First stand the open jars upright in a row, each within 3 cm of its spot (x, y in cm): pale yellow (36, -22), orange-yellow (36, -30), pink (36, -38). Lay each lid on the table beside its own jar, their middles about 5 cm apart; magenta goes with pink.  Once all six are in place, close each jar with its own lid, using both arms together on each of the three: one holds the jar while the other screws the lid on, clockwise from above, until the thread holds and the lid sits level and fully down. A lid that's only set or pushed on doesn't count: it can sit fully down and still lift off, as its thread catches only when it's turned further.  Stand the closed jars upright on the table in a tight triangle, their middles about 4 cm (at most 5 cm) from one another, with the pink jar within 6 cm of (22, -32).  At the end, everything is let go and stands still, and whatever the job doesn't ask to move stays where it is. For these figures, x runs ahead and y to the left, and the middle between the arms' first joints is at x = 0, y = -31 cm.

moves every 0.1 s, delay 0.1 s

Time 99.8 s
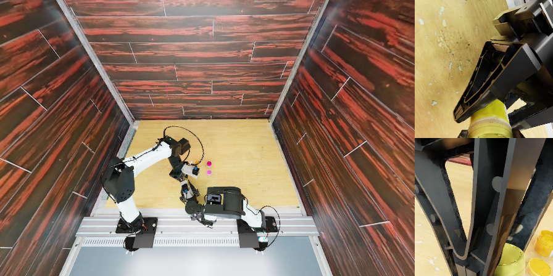C551 R467698329465507593593488536029 L468691326524590464466473410031

R505519497499499490490 L496490506500496501490
R506525496499499488490 L495491506500496500490
R507526496499499487490 L496491507501496500490
R507526497499499487490 L496491507501496500490
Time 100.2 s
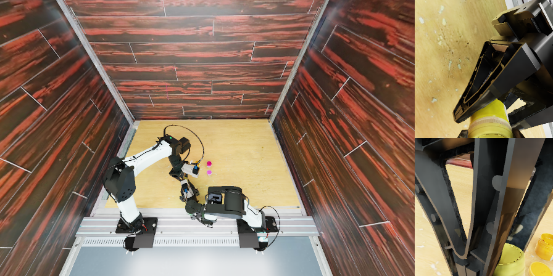C551 R467697329464506593593489536029 L467689326523590463467472410031

R507523497499500488490 L496492506501496500490
R506521497499500490490 L497494506501496500490
R505518497499500491490 L497495505501496500490
R505515498500500493490 L497496505501496499490
R504513498500500494490 L498497504501496499490
R504512498500500494490 L498497504501496499490
R504512498500500494490 L498497504501496499490
R504513498500500494490 L498497504501496500490
R504513498500500494490 L498497504501496500490
R504513498500500494490 L498497504501497499490
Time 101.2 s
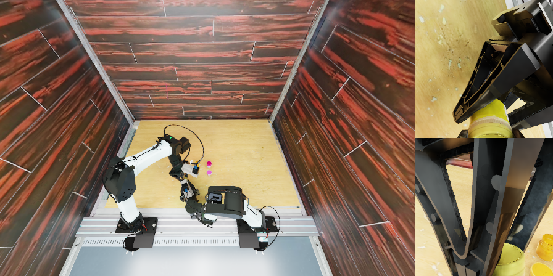C551 R466697329463506593592490537029 L467689326523590463467471410031

R504513498500500494490 L498497504501497499490
R504512498500501494490 L498497504501497499490
R504513498500501494490 L498497504501497499490
R504513497500501494490 L498497504501497499490
R504513497500501494490 L498497504501497500490
R505513497500501494490 L499497503
R505513497500501494490 L499497503
R505513497500501493490 L499497503
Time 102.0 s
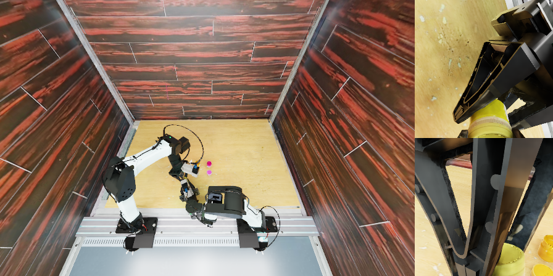C551 R466697329463506593592490538029 L467689326523590463468471410031

R505513497500501493490 L499497503
R505513497500501493490 L499497503
R505513497500501493490 L499498503
R506513497500502493490 L500498503
R506513497500502493490 L500498503
R505513497500501493490 L500498503
R505513497500501493490 L500498503
R504509497500501495534 L500498503
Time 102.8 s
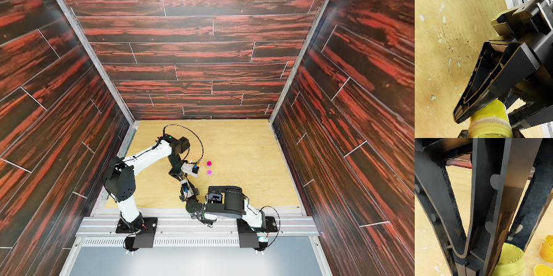C551 R466697329462506592592491538029 L467689326523590463468471410031

R503505498501501497534 L500497503
R503505499501502497522 L502497500
R502503501501502497500 L508498493497500497490
R502504501501502497500 L507500501497500497490
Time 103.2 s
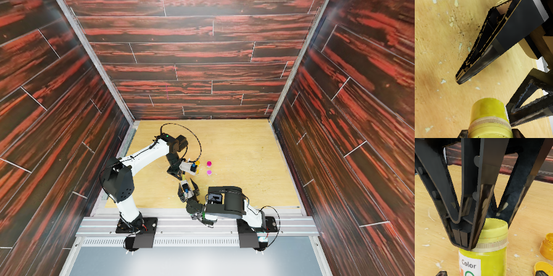C551 R466697328461506592592491539062 L464689330521593469471475408031

R502504501501502497500 L504502511497500498490
R502504501501502496500 L500505524499499500490
R502504501501502496500 L499511530500499503490
R502504501501502496500 L500514521498499504490
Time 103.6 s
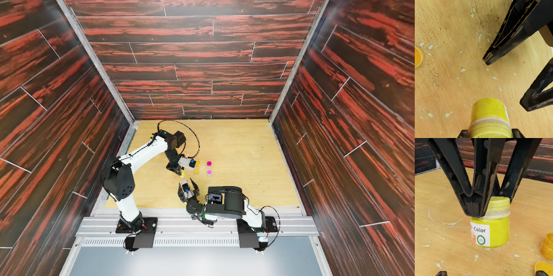C551 R466697328461506592592491539062 L461688340521595476473482405031

R502504501501502496500 L512516513498500505490
R502504501501502496500 L524515510499500505490
R502504501501502496500 L540516504501499505490
R502504501501502497500 L551517495502497506490
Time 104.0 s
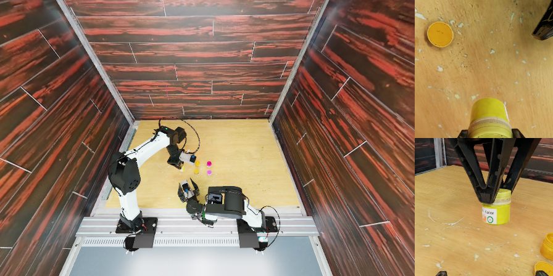C551 R466697328462506592592491539062 L461690347516597481474486404031

R501504500501502497500 L553517488501497506490
R500504500501501497500 L554516484502495506490
R500504500 L552517482502493506490
R500504501 L552517479503493506490
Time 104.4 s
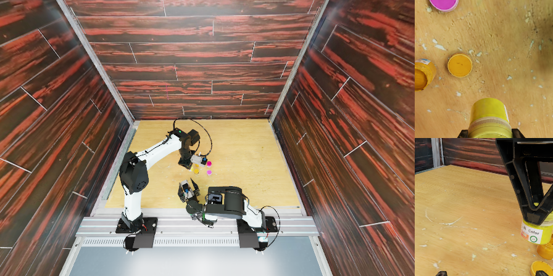C551 R467697328463506593592490538062 L475692347509599490475492404031

R500504501 L552517474503493507490
R500504501 L551517470503493507490
R499504500 L547517469503493507490
R499504500 L542517468500494505490
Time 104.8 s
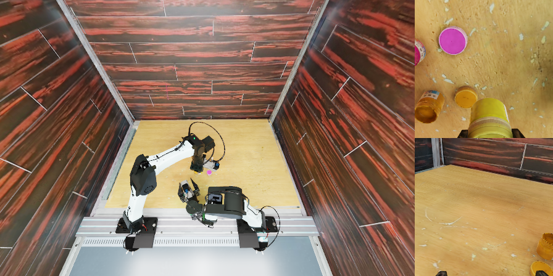C551 R467697328463506593592490538062 L489694342503600500477501403031

R500504501 L538518468498494504490
R499504501 L531520470495495503490
R499504500 L528523471494496503490
R499504500 L521529473493497503490
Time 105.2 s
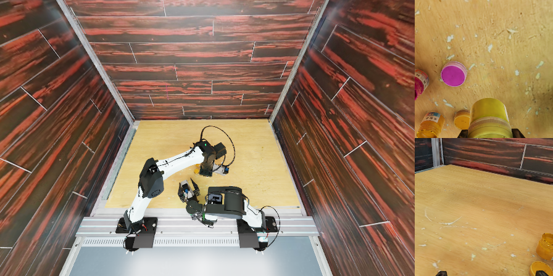C551 R467697328463506593592489538062 L499695338501600505480505402031

R499504501 L518533475493498503490
R499504500 L514535477493498502490
R499504500 L512536479494499501490
R499504500 L510535479494499501490
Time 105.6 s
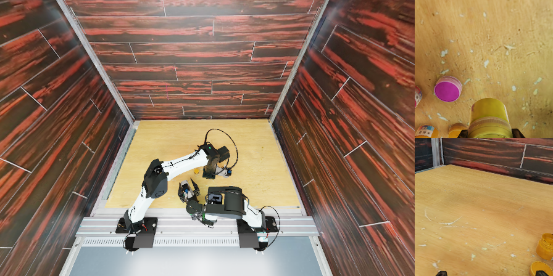C551 R467697328463506593592489538062 L502699336500600505482505402031

R499504500 L510530479494500501490
R499504501 L511526480494500501490
R500503500 L510527479494500501490
L509529478493500502490
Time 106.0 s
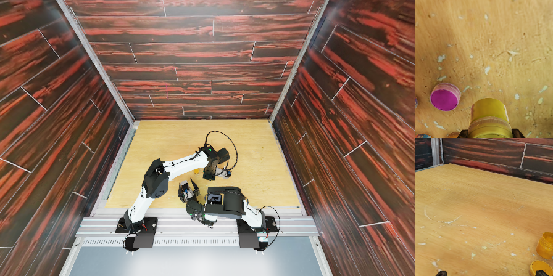C551 R467698328463506593592488537062 L502703337500600506483506402031

L507532477493500502490
L508531478493500502490
L508528477493501502490
L509524478493501501490
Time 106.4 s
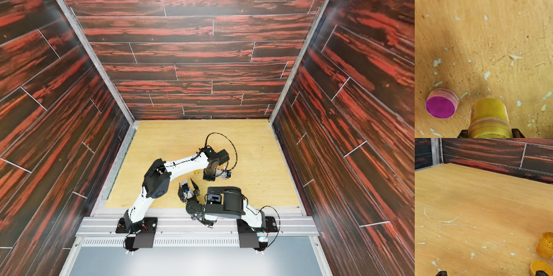C551 R467698328463506593592488537062 L502706337500600506483506402031

L508522478493501502490
L507522477493501502490
L507521477492501502490
L507521477492501502490
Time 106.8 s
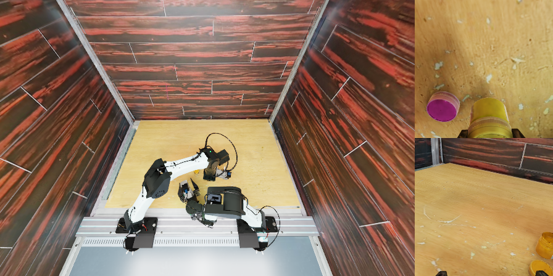C551 R467698328463506593592488537062 L503706337500600506483506402031

L507521477492501502490
L506521477492501502490
L506521477492501502490
L506518479493500502490
L505514482494500501490
L505513483494500501490
